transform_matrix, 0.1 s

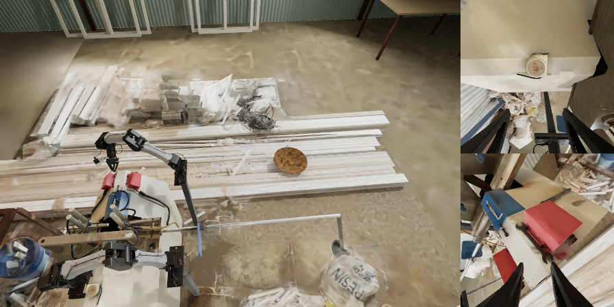R 469 -350 40, 5 64 -77, 61 -63 -49, 42. L 396 391 128, -2 3 -100, -2 -100 -3, 81. Camera -273 641 1414, -5 -61 -79, -100 9 0
right matrix: 0.794 0.606 0.045 0.469 0.444 -0.630 0.638 -0.350 0.415 -0.487 -0.769 0.040; gripper: 0.042
left matrix: 1.000 -0.020 -0.023 0.396 -0.019 -0.999 0.026 0.391 -0.024 -0.026 -0.999 0.128; gripper: 0.081

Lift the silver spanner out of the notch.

right matrix: 0.832 0.553 0.054 0.472 0.369 -0.622 0.690 -0.350 0.415 -0.554 -0.721 0.035
left gripper: 0.082
